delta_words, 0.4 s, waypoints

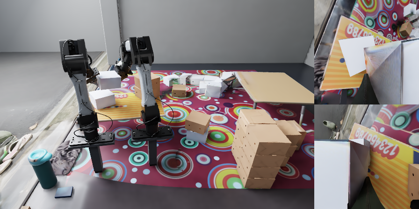R -244 478 1138, -48 88 3, 75 39 53, 0. L -366 469 1072, 22 87 44, 85 -39 34, 0. Camera 822, 0 50 87, 100 0 0

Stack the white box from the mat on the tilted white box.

R left 66 down 27 near 6 tipnear 1 ccw 6 tipleft 4 L left 14 down 35 away 1 tipaway 1 tipright 6
